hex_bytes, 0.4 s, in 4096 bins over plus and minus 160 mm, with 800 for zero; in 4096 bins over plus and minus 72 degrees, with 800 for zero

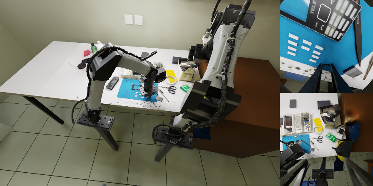R 283 343 452, 10 88 46, 98 1 -22, 93. L 51 638 458, 0 100 0, 95 0 32, 25. Camera 654, 0 79 61, 100 0 0

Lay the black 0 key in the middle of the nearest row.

8008008008008008000008028007FE800800800E70
